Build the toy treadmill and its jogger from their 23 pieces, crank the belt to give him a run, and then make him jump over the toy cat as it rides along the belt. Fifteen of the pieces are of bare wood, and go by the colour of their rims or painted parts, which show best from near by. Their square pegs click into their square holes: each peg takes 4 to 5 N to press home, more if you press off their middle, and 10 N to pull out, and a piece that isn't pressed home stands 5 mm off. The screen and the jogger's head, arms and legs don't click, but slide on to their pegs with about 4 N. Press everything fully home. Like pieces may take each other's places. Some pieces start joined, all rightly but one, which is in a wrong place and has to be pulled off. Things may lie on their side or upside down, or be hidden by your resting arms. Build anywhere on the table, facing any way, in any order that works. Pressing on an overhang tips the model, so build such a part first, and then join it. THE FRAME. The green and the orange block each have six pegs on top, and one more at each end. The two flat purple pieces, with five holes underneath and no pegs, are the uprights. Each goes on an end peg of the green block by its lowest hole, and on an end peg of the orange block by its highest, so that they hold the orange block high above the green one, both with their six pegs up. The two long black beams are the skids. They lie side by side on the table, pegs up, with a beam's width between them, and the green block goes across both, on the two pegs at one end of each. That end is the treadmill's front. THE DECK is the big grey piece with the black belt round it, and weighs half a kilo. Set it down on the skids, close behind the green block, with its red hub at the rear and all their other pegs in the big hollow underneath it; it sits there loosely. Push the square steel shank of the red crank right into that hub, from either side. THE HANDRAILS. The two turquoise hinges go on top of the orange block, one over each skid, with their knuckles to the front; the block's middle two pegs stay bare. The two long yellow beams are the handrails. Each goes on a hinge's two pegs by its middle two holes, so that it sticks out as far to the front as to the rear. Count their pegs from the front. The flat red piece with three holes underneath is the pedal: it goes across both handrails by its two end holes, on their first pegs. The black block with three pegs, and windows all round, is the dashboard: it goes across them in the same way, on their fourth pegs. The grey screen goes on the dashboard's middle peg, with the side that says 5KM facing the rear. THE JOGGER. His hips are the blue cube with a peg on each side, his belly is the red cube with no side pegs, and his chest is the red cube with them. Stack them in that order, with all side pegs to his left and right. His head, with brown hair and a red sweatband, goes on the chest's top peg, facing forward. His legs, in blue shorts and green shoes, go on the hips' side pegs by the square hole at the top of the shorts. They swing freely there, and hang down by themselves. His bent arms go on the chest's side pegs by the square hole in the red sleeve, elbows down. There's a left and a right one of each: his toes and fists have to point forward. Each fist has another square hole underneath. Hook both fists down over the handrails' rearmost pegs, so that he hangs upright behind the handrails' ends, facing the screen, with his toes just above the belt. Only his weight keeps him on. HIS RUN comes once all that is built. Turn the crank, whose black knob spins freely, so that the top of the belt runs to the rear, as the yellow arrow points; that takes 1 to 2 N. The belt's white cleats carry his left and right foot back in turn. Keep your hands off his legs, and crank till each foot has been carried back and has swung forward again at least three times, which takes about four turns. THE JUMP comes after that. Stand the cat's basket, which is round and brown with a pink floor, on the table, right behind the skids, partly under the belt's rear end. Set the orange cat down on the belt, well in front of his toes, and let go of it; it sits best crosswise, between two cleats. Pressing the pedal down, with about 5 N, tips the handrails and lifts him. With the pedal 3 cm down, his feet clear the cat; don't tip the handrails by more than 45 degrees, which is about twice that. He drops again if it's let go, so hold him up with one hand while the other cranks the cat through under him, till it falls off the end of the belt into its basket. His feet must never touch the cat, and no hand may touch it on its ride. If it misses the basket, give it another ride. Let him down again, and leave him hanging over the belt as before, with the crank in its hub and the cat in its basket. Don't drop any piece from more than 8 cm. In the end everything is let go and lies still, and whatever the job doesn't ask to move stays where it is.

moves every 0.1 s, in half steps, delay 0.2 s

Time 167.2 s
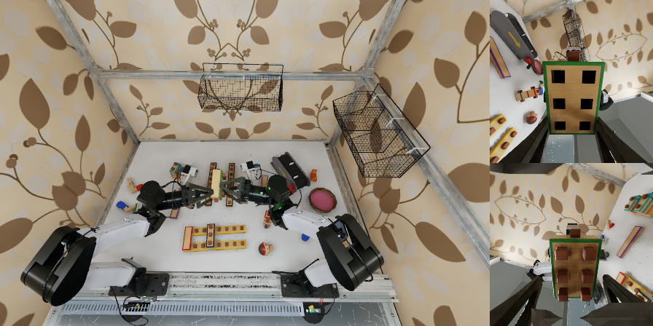C551 R474650339402494516499595532089 L470652335599495515499405470063

R482502519499506502500 L501490506
R482502519 L499492504
R480506518 L500496503
R486506517
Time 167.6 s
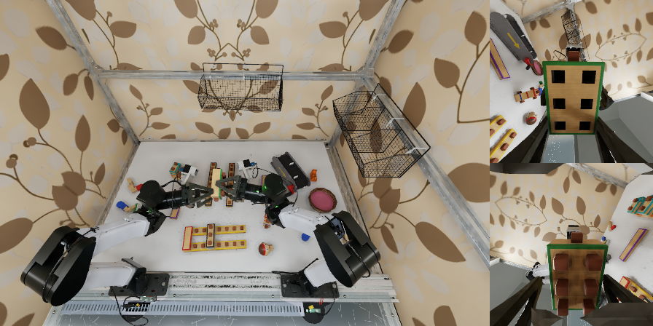C551 R472649340402493517499595532089 L470651336599494515499405469063

R491506516
R497506515
R497506515499504502460
R498506513499504502460
